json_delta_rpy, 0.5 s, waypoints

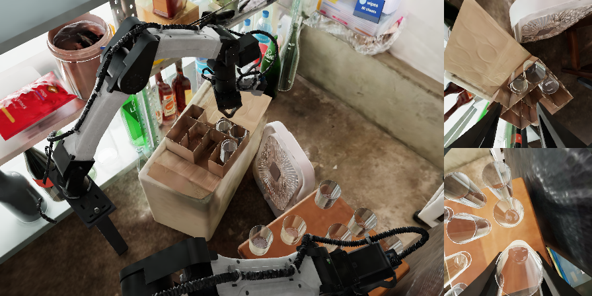R 278 -373 200, 46 -19 -87, -41 -91 -2, 50. L 460 160 146, 6 -4 -100, -53 -85 0, 57. Camera -32 -327 960, 39 40 -83, 72 -69 0

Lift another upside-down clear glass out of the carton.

{"right": {"position": {"x": 2.2, "y": -5.2, "z": -21.8}, "rotation": {"roll": -0.9, "pitch": -1.4, "yaw": -0.2}, "grip": 0.07}, "left": {"position": {"x": -14.1, "y": 5.7, "z": -47.4}, "rotation": {"roll": 2.0, "pitch": 4.5, "yaw": 2.0}}}
